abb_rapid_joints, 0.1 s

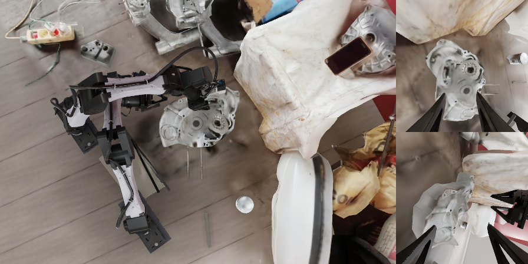R joints 67 155 126 -84 66 23, 320 118 140, 77 -51 -39, 34 -19 92, 88. L joints -21 121 98 -42 17 -1, 455 4 206, 28 -42 -86, -44 -86 27, 49. Camera 269 -218 1554, 7 11 -99, 82 -58 0
T_ROB_R: MoveAbsJ [66.6,155.2,126.3,-84.2,65.8,23.2], vmax, fine, tool0;
T_ROB_R: g_MoveTo 88.0;
T_ROB_L: MoveAbsJ [-21.0,120.8,98.5,-42.3,17.2,-1.3], vmax, fine, tool0;
T_ROB_L: g_MoveTo 49.1;

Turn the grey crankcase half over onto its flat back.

T_ROB_R: MoveAbsJ [66.2,156.6,128.3,-85.0,64.7,22.6], vmax, fine, tool0;
T_ROB_R: g_MoveTo 88.4;
T_ROB_L: MoveAbsJ [-21.3,121.1,100.7,-41.8,17.9,-1.5], vmax, fine, tool0;
T_ROB_L: g_MoveTo 89.9;
